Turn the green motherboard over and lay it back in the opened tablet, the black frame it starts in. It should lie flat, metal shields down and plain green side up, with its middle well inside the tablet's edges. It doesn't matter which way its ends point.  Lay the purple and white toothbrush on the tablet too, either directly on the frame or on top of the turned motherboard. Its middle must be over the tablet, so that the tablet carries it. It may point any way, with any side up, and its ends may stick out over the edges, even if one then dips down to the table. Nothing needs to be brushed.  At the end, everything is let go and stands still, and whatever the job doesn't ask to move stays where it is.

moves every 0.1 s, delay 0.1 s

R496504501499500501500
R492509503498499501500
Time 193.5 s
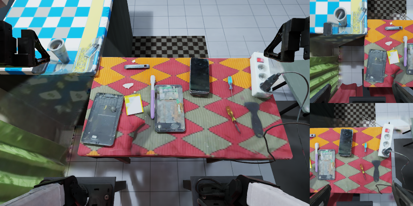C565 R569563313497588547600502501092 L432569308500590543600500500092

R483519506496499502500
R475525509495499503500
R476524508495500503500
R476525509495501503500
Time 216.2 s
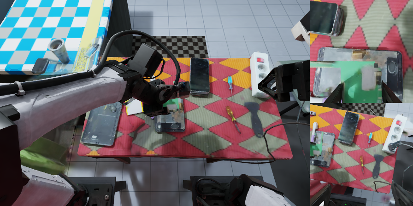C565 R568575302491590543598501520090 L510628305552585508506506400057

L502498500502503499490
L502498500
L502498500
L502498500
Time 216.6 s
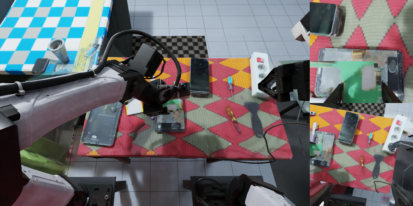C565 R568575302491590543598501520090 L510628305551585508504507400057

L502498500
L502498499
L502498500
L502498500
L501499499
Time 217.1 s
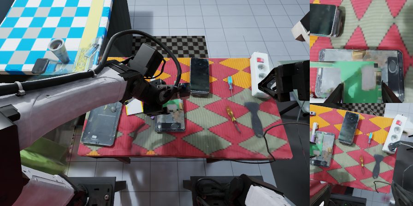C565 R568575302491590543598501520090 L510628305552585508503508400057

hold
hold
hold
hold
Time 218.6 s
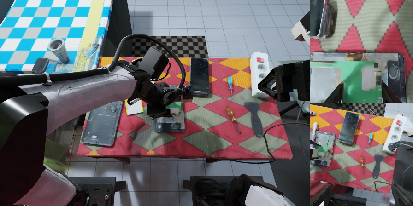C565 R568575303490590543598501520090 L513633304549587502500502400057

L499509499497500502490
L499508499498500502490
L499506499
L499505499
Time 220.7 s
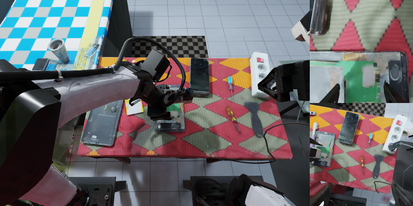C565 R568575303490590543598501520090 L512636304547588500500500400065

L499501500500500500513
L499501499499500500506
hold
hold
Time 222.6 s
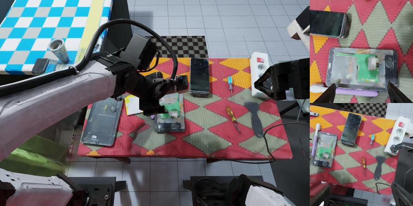C565 R565575304488589543598502522090 L506620306553584510506508401077

R474529509490505503500 L462469498500488495500
R472533510489506503500 L463470497500488495500
R470534511489507503500 L463473496499489495500
R481528506491507502500 L475481495499492496500
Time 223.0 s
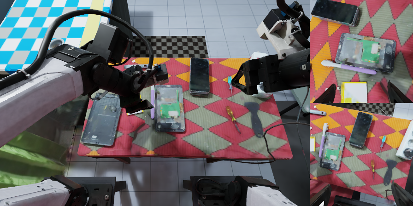C565 R555581309484591537597507524090 L494612306553583516520506402077

R481528506491508501500 L476481496500493496514
R477529508491507500500 L472478496500492496514
R470533510490506501500 L465472498502490495507
R480529505491506500500 L476474501504493495500
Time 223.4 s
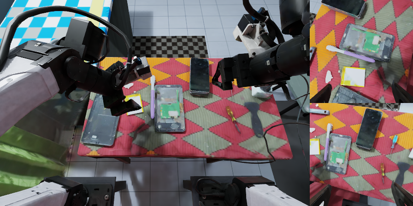C565 R546587313482593532597512521090 L483607305553583518531501405090

R480528505491507499460 L479472502505494495500
R476528507492506498460 L477471502505493495500
R470532511491506498466 L471467502506492495500
R480526507493506498484 L480471503507495496500
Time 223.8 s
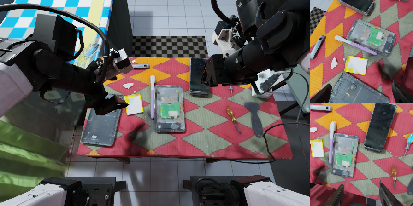C565 R536595316481595525597515519047 L474602305554581522541498409090

R481524508494506498491 L483472503507496496500
R477522510495506497500 L482474501505495496500
R470527513494505497500 L476472502505493496500
R478519512496505497500 L484475502506495497500
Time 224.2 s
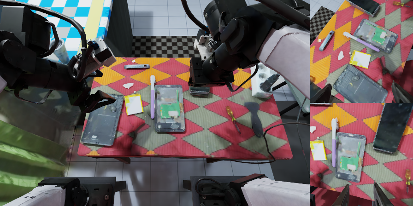C565 R528603318482597517598516515035 L467597305554580527548497412090

R478516513498505497500 L485475502507496498500
R474515516499505497500 L483475500506496497500
R468520517497505496500 L478473501507494497500
R478518512497505496500 L485477502507496498500
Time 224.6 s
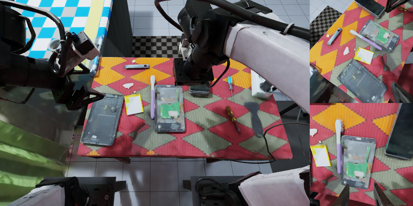C565 R519610322483598512598515513035 L460592306554578531554496416090

R478518513498505496500 L486477501507496498500
R474517516499505496500 L483476500506496498500
R469520517499504495500 L480475500506494498500
R476519512499504495500 L485478501506496498500
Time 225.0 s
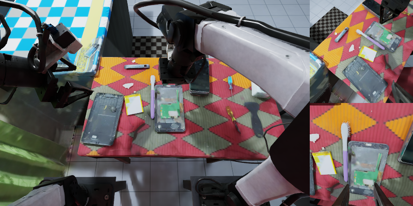C565 R510616326486599507599513510035 L454588306553577536560496420090

R481516511500504495500 L488482501505497498500
R484512511501504496500 L489484501505498499500
R485512510501503496500 L490485502504498499500
R487512507500503496500 L491487502504498499500
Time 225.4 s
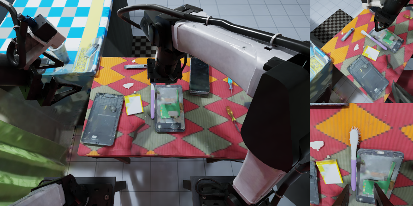C565 R503621329488599505599512508035 L449583306552575540563497423090

R490511506500502496500 L493489502504498499500
R492509505500502496500 L494490501503498499500
R495507503500502496500 L497491501503499499500
R495507502500502496500 L496491501503499499500
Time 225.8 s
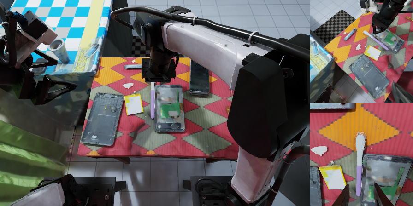C565 R500623331489599504599511507035 L447582306552575542565498424090

R495508502501501496500 L496491501503499499500
R494509503501501495500 L495490501503499499500
R494509502500501495500 L496490501503499499500
R496508502500501496500 L497492501503499500500
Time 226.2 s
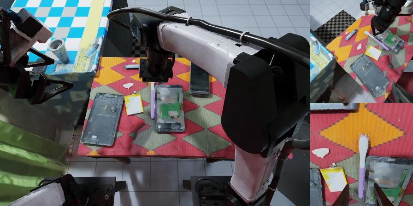C565 R498624332490599504599510507035 L445581306552574543566497425090

R499506501501502496500 L499493501
R500505500501502496500 L500493501
R501504500501501496500 L500493501
R500504500501501497500 L500493501
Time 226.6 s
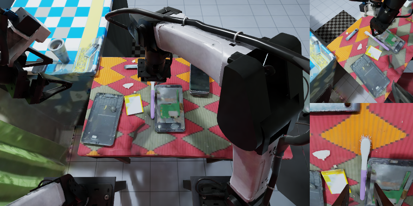C565 R497625332490599504599510506035 L445581306552574543566497425090

R500504500501501497500 L500494501
R501504500500501497500 L500496500
R501503500 L500497500
L500497500
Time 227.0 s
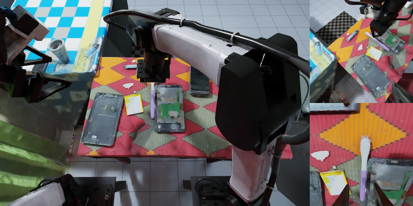C565 R497626332492600504600507506035 L445580306552573544566498425090

L500497500
L500498500
hold
hold
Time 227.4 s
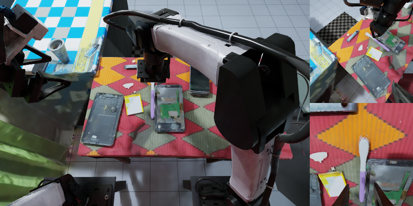C565 R497626333493600505600507505035 L445579306551573545566499425090

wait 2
R499502499
R499503498
R500507495498501499500
R500511493497501498500
R501516492496502498500
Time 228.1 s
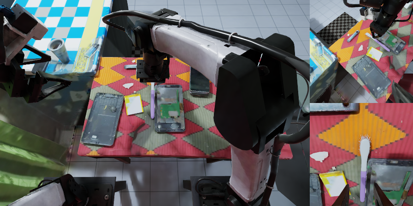C565 R497626332493600505600507505035 L445579306551573545566499425090

R502520491495502497500
R503521491495502497500
R504522491495502497500
R504518492496501497500
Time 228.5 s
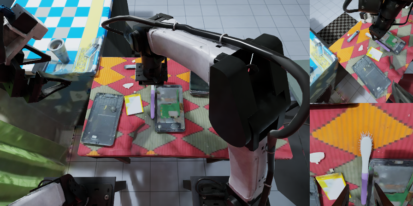C565 R496629331495600502600505503034 L445579306551573545566499425090

R505518492496501497500
R506518493495500497500
R506518493495500497500
R506517493496500497500
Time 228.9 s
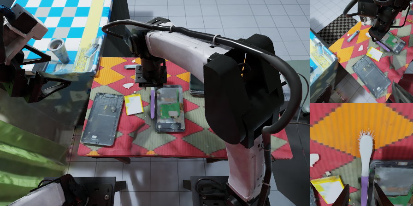C565 R496633330497600499600503503034 L445579306551573545567499425090

R505514494496500498500
R505511494497500498500
R505511494497500498500
R505509494497500498490
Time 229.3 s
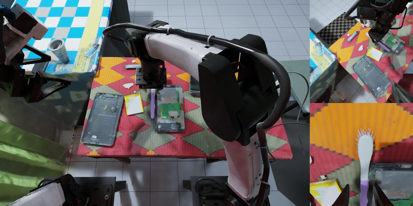C565 R497635330498600498600502503034 L445579306551573545567499425090

R505508495498500499490
R505508495498500499495
R505508494
R504507495
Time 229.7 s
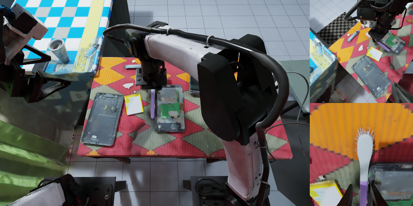C565 R497636329499600497600502503025 L445579306551573545567499425090

R503504497
R501502499500500500475
R501501500500500500475
R500500500500500500488
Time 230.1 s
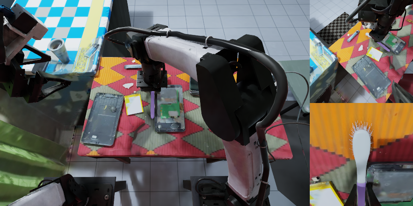C565 R498637329500600496600501503012 L445579306551573545567499425090

R500500500500500500488
R500500500500500500488
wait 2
R500499500
R500498500
R500497501
R500497501
R499497501
R499497501
R500496501
R499497502
R499497502
R499497502
R499497502
R499497502
R498497502
R498498502
R499498502
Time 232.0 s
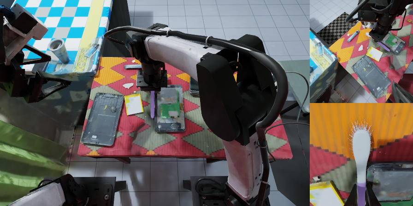C565 R498637329499600496600501503012 L445579306551573545567499425091

hold
hold
hold
hold
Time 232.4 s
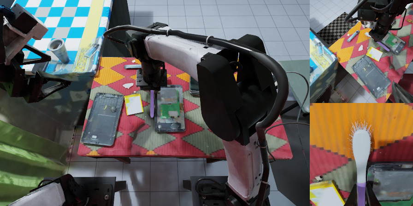C565 R497636329499600496600501503012 L445579306551573545567499425091

R500498500501500501490
R500495501
R500487501503500503490
R498478502505500504490
R498468502507500506490
R499458502510500507490
R508458496510500507490
R518465488508500506490
R529481479504500503490
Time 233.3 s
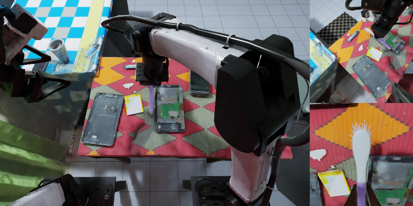C565 R497626330493600505600507503012 L445579306551573545567499425091

R537491476
R531497479
R526502481500498499490
R522507482499498499490
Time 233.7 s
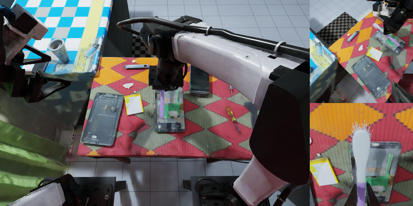C565 R507623324493599507600507501012 L445579306551573545567499425091

R517507485498498499490
R511510490497498498490
R506512493497498498490
R505513492497498498490
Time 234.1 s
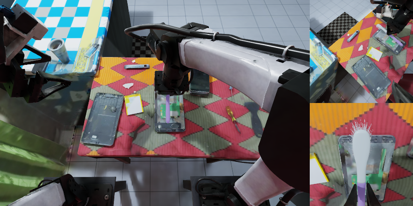C565 R511625321494600504600506502012 L445579306551573545567499425091

R505517492495499498490
R505521491494499497490
R505521491494499497490
R505518492495499497490
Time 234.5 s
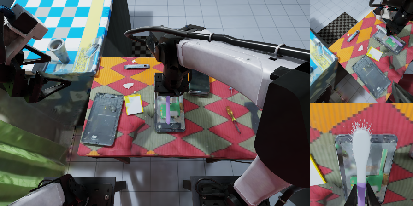C565 R512628320496600502600504502012 L445579306551573545567499425091

R505516492495499498490
R505514492496499498490
R505514492496499498490
R505513492496499498490
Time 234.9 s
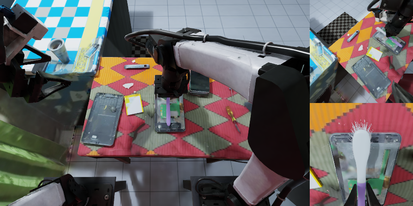C565 R512631320498600499600502502012 L445579306551573545567499425091

R505513492496499498490
R505512492497499498490
R504510493497499499490
R505510493497499499490
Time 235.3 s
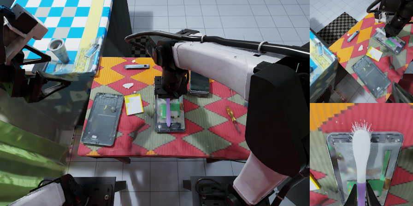C565 R512632320498600498600502502012 L445579306551573545567499425091

R505510493
R504509493
R504509493
R504509493
R504508494
R503505496
R501502499
